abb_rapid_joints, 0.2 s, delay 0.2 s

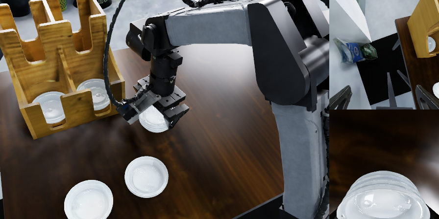R joints 28 122 91 -59 0 -90, 352 -124 27, 0 -1 -100, 88 47 -1, 93. L joints 14 77 99 -83 5 12, 278 361 313, 49 3 -87, 1 -100 -3, 93. Camera -83 7 554, 63 -21 -75, -21 -97 10
T_ROB_R: MoveAbsJ [28.1,122.3,90.7,-59.2,0.5,-89.9], vmax, fine, tool0;
T_ROB_R: g_MoveTo 92.7;
T_ROB_L: MoveAbsJ [13.8,77.1,98.5,-82.8,5.1,12.2], vmax, fine, tool0;
T_ROB_L: g_MoveTo 93.2;

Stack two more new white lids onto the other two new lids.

T_ROB_R: MoveAbsJ [23.1,122.0,92.6,-61.3,0.3,-95.2], vmax, fine, tool0;
T_ROB_R: g_MoveTo 93.2;
